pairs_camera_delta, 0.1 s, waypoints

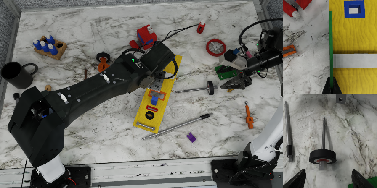R 300 -57 802, -75 36 56, 2 -83 56, 71. L 32 -57 753, 16 -5 99, 94 30 -14, 4. Camera 790, -1 -38 -93

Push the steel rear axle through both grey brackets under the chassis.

R: position x=+1 y=+16 z=+2 rotation rx=-3.4 ry=-0.6 rz=-0.8 grip=+1 | L: position x=-2 y=-11 z=-16 rotation rx=+2.9 ry=+0.0 rz=-2.0 grip=-4
